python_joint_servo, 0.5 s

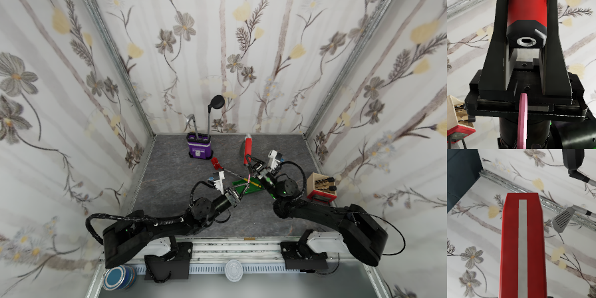R joints 43 75 31 71 -2 70, 285 -37 351, 65 63 42, 53 1 -85, 27. L joints -63 72 23 65 -5 -63, 189 -25 294, 52 -82 25, -50 -5 86, 14. Camera -112 73 897, 63 -2 -78, -1 -100 1
right.servo_j([0.744, 1.314, 0.533, 1.240, -0.030, 1.217])
right.gripper.move(0.027)
left.servo_j([-1.093, 1.265, 0.401, 1.134, -0.093, -1.106])
left.gripper.move(0.014)

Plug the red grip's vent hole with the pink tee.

right.servo_j([0.748, 1.297, 0.520, 1.269, -0.029, 1.211])
right.gripper.move(0.000)
left.servo_j([-1.088, 1.252, 0.397, 1.168, -0.118, -1.100])
left.gripper.move(0.000)
